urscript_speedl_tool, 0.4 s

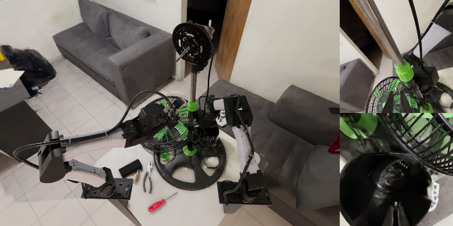R 223 1011 706, -11 99 11, -23 -13 97, 5. L 22 590 509, 61 22 76, 66 38 -65, 7. Camera 1200, -2 78 63, 100 3 0

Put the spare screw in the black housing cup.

speedl(in_tool([-0.003, 0.000, 0.014, 0.00, 0.00, 0.00]), a=5) # right
rq_move(249) # right
speedl(in_tool([-0.099, 0.056, 0.036, -0.08, -0.32, -0.06]), a=5) # left
rq_move(245) # left
